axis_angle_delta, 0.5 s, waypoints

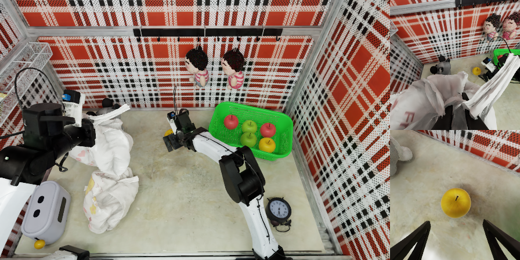R 505 10 83, 58 36 -73, 53 -85 0, 91. L 329 241 381, 86 -12 -49, -14 -99 -1, 16. Camera -121 -64 889, 64 -1 -77, -1 -100 0

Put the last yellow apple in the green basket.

right position: 4.2 2.8 -5.1; rotation: -0.46 0.08 -0.89 0.4; gripper: 9.2
left position: 0.0 0.0 0.0; gripper: 0.0
